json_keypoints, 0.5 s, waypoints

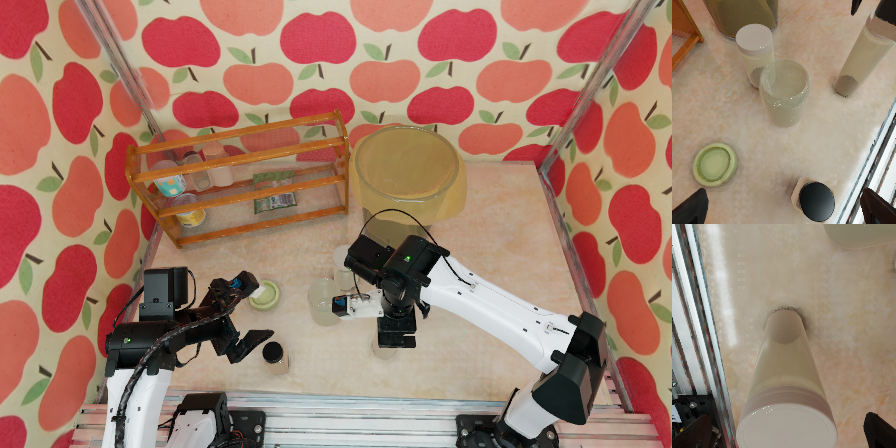R 179 -57 180, 1 1 -100, 100 0 1, 95. L 170 208 226, 43 -61 -67, -83 -56 -2, 95. Camera -97 33 919, 57 3 -82, 2 -100 -2
{"right": {"points": [176.8, -57.8, 300.4, 121.1, -57.3, 179.6, 235.9, -56.9, 181.2]}, "left": {"points": [119.2, 281.3, 305.3, 122.8, 175.7, 224.5, 218.1, 239.9, 226.5]}}

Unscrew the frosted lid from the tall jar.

{"right": {"points": [175.2, -60.1, 296.7, 118.5, -59.4, 176.1, 234.5, -58.6, 177.3]}, "left": {"points": [119.1, 281.7, 305.5, 121.6, 175.9, 224.5, 218.0, 240.3, 226.3]}}
